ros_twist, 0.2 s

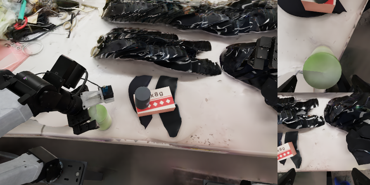R 313 -281 299, 41 5 -91, -1 -100 -6, 94. L 182 183 122, 13 -29 -95, -89 -45 1, 92. Camera 6 -11 699, 42 9 -90, 14 -99 -3

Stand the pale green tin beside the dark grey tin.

right_twist: {linear: {x: 0.000, y: 0.000, z: 0.000}, angular: {x: 0.00, y: 0.00, z: 0.00}}
right_gripper: {position: 0.095}
left_twist: {linear: {x: -0.007, y: -0.016, z: -0.078}, angular: {x: 0.02, y: 0.08, z: -0.02}}
left_gripper: {position: 0.093}
